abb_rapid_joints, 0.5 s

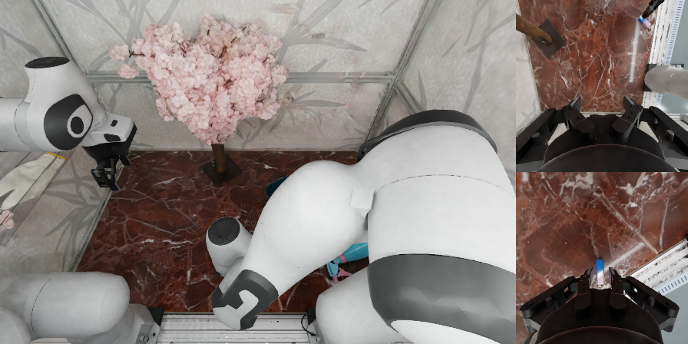R joints 18 -5 54 -168 14 165 50, 127 -2 68, 0 0 -100, -60 -80 0, 33. L joints 1 -41 0 -152 1 112 44, 333 311 329, 1 2 -100, -100 -2 -1, 85. Camera -117 -76 872, 65 0 -76, 0 -100 -1
T_ROB_R: MoveAbsJ [17.7,-4.8,53.7,-168.3,14.3,165.0,49.6], vmax, fine, tool0;
T_ROB_R: g_MoveTo 32.8;
T_ROB_L: MoveAbsJ [0.8,-40.7,-0.5,-152.4,0.6,111.9,44.0], vmax, fine, tool0;
T_ROB_L: g_MoveTo 85.0;

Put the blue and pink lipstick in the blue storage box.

T_ROB_R: MoveAbsJ [13.5,-0.4,56.6,-167.4,0.6,167.1,60.7], vmax, fine, tool0;
